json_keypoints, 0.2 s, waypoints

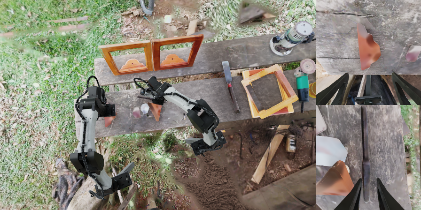R 380 -125 24, 10 15 -98, 83 -55 0, 33. L 397 189 103, -2 1 -100, -27 -96 0, 92. Camera 154 -36 1093, 17 -7 -98, -38 -92 0
{"right": {"points": [368.7, -143.0, 142.6, 358.4, -111.0, 24.5, 402.3, -139.9, 24.5]}, "left": {"points": [399.1, 187.6, 222.7, 381.3, 135.0, 102.5, 411.9, 242.5, 102.9]}}

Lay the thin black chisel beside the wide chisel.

{"right": {"points": [363.1, -143.5, 135.3, 350.1, -111.9, 17.2, 394.9, -141.9, 16.5]}, "left": {"points": [400.3, 187.5, 224.1, 382.9, 133.6, 104.3, 413.7, 241.6, 103.9]}}
